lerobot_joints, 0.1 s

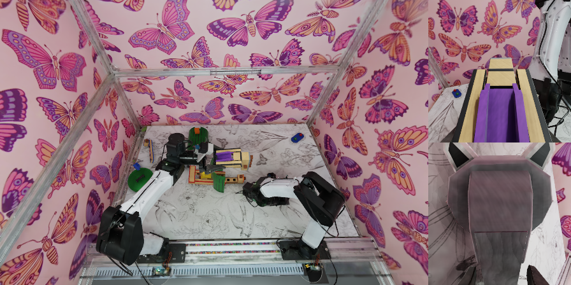R joints 44 104 49 -62 49 62, 223 -263 40, 30 -74 -60, -22 -66 72, 45. L joints -19 80 57 13 72 23, 275 40 309, -3 -100 -5, -98 4 -22, 66. Camera -105 73 888, 62 0 -78, -2 -100 -1
{"right_j1.pos": 44.4, "right_j2.pos": 103.9, "right_j3.pos": 48.9, "right_j4.pos": -62.2, "right_j5.pos": 48.6, "right_j6.pos": 61.8, "right_grip.pos": 48, "left_j1.pos": -19.1, "left_j2.pos": 80.0, "left_j3.pos": 56.6, "left_j4.pos": 12.7, "left_j5.pos": 72.0, "left_j6.pos": 23.0, "left_grip.pos": 70}

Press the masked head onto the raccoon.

{"right_j1.pos": 44.4, "right_j2.pos": 104.1, "right_j3.pos": 48.8, "right_j4.pos": -61.8, "right_j5.pos": 48.2, "right_j6.pos": 61.7, "right_grip.pos": 48, "left_j1.pos": -19.1, "left_j2.pos": 80.0, "left_j3.pos": 56.6, "left_j4.pos": 12.7, "left_j5.pos": 72.0, "left_j6.pos": 23.0, "left_grip.pos": 27}
